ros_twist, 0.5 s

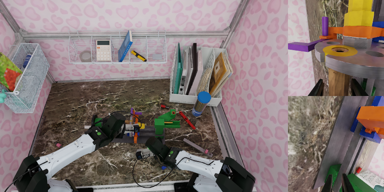R 234 -109 64, 63 22 -74, 69 27 67, 17. L 317 49 159, 66 -24 -71, -72 5 -69, 42. Camera -88 -45 979, 57 -3 -82, -5 -100 0

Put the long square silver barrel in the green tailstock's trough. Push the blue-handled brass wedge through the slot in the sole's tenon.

right_twist: {linear: {x: -0.020, y: -0.109, z: 0.012}, angular: {x: -0.16, y: 0.34, z: -0.33}}
right_gripper: {position: 0.034}
left_twist: {linear: {x: -0.064, y: 0.006, z: 0.052}, angular: {x: -0.06, y: 0.05, z: 0.02}}
left_gripper: {position: 0.041}
